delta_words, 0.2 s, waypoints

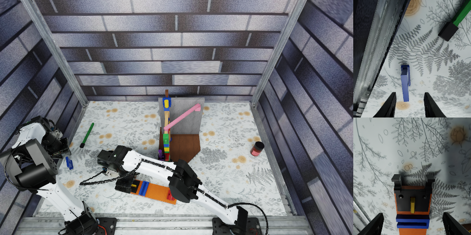R -211 818 293, -3 100 -1, 22 2 98, 82. L -555 799 422, 1 100 4, 90 -3 44, 39. Camera 875, 0 77 64, 100 0 0

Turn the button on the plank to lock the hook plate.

R right 8 up 3 near 3 tipright 2 open 1 L left 6 down 8 near 5 tipnear 2 ccw 1 tipleft 1 open 1
